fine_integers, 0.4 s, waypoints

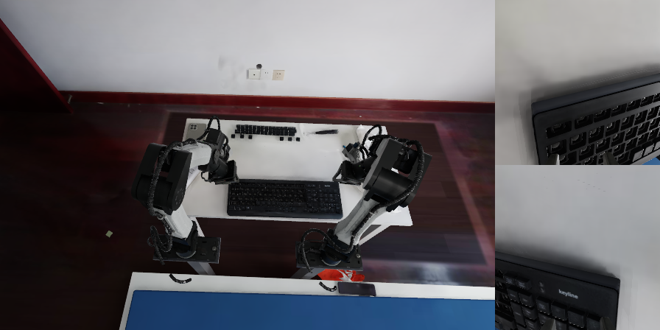R 273 -291 62, 10 43 -90, 1 -90 -43, 29. L 252 99 57, 6 -44 -90, 1 -90 44, 29. Camera -198 30 952, 50 2 -87, 5 -100 1
27266,-29058,6179,-26891,186,-1344,2938,25162,9899,5656,26889,381,742,2929

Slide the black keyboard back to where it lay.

26068,-28663,6633,-26550,0,-1320,2948,25210,9653,6521,26632,529,1252,2950
